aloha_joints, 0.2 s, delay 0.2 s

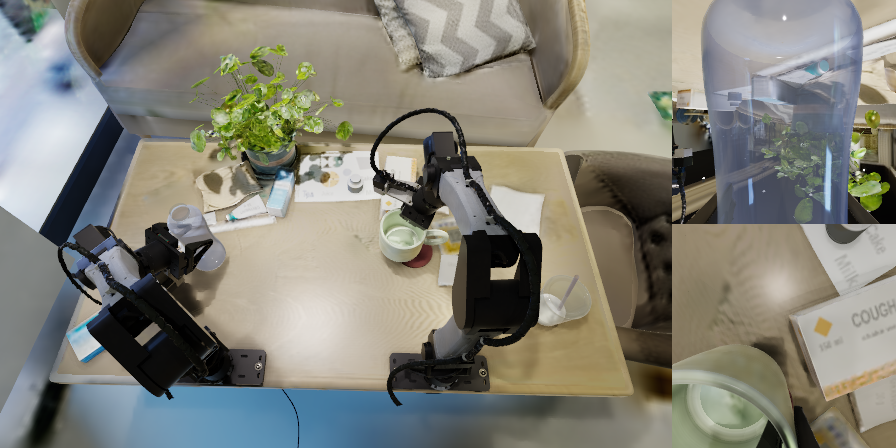R joints 3 91 65 -51 -14 -60, 322 -171 94, 21 26 -94, 90 -44 7, 10. L joints 48 71 38 -47 61 -104, 243 281 127, 71 -52 -48, 58 82 -4, 62. Camera -148 -42 905, 48 3 -88, 3 -100 -2
[0.841, 1.242, 0.663, -0.814, 1.062, -1.811, 0.67, 0.057, 1.591, 1.131, -0.883, -0.250, -1.045, 0.11]

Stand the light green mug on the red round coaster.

[0.729, 1.424, 0.701, -0.712, 1.073, -1.709, 0.25, -0.119, 1.607, 1.098, -0.848, -0.339, -1.275, 0.00]
